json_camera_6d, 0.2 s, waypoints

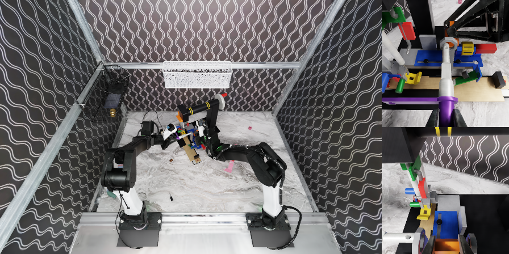R 39 29 964, -42 -42 80, 89 -33 30, 23. L -95 71 939, 77 1 64, 44 71 -54, 16. Camera 900, 0 -63 -78
{"right": {"position": [0.039, 0.029, 0.964], "rotation": [-0.143, -0.843, -0.518, 0.894, -0.334, 0.298], "gripper": 0.023}, "left": {"position": [-0.095, 0.071, 0.939], "rotation": [0.465, -0.699, -0.543, 0.444, 0.715, -0.540], "gripper": 0.016}}

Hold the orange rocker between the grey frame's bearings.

{"right": {"position": [0.039, 0.016, 0.960], "rotation": [-0.131, -0.834, -0.536, 0.904, -0.322, 0.280], "gripper": 0.000}, "left": {"position": [-0.097, 0.073, 0.937], "rotation": [0.466, -0.703, -0.537, 0.446, 0.711, -0.544], "gripper": 0.000}}
